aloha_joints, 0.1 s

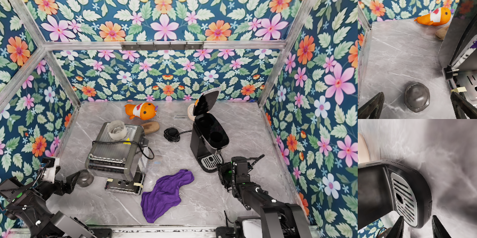R joints 3 68 13 10 -14 77, 276 -252 40, 66 27 -70, -65 -27 -71, 34. L joints 59 54 29 -36 60 56, 221 393 153, 85 -24 -47, -26 -97 1, 90. Camera -114 -62 904, 63 0 -78, -1 -100 -1
[1.031, 0.936, 0.502, -0.625, 1.053, 0.986, 0.99, 0.047, 1.187, 0.235, 0.170, -0.247, 1.346, 0.38]

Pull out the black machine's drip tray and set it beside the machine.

[1.031, 0.936, 0.502, -0.625, 1.053, 0.986, 1.00, 0.049, 1.181, 0.232, 0.156, -0.246, 1.354, 0.38]
